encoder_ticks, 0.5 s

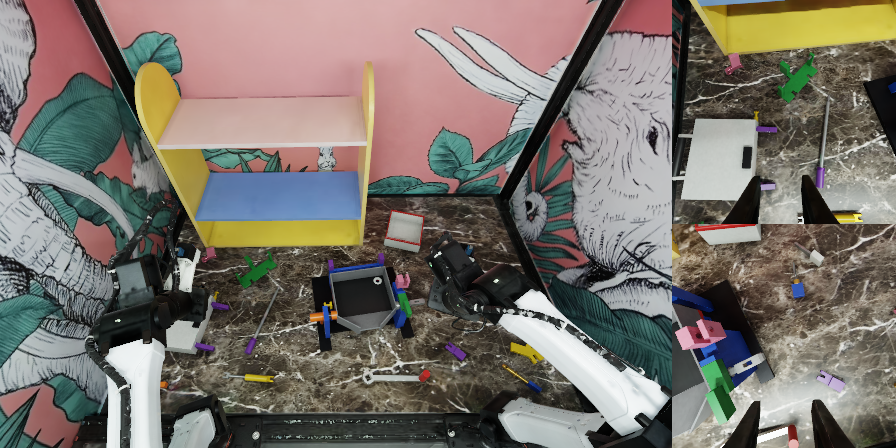R joints 33 67 63 -65 17 50, 237 -209 190, 44 -7 -90, -31 -95 -8, 35. L joints 19 50 55 -58 15 20, 238 335 222, 64 -6 -76, -10 -99 0, 28. Camera -112 36 878, 64 0 -77, -1 -100 0
2423,2807,2768,1305,2242,2617,35,2263,2618,2678,1393,2222,2273,28

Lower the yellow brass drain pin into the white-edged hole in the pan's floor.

2251,2765,2706,1295,2179,2764,36,2263,2618,2678,1393,2222,2273,27
